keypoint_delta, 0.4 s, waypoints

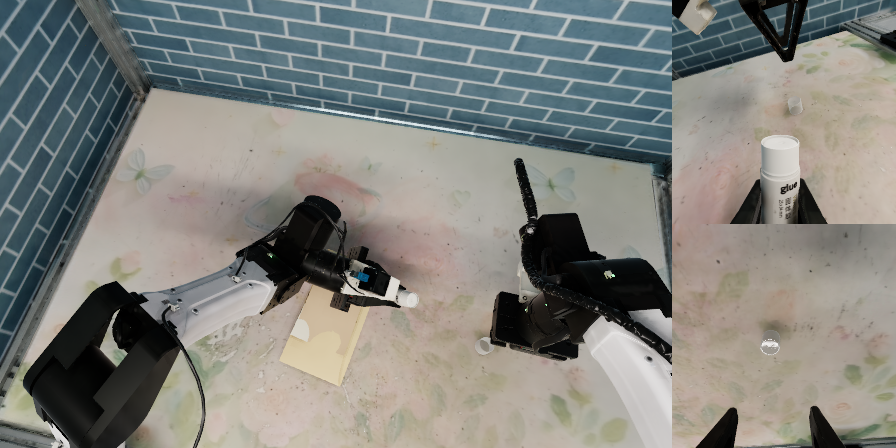R 256 639 112, 2 100 0, 97 -2 -24, 48. L 92 670 181, 91 34 -25, -33 22 -92, 24. Camera 763, 0 91 42, 100 0 0

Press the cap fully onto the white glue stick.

R497533503494499500502500495 L525502500507483507498491485
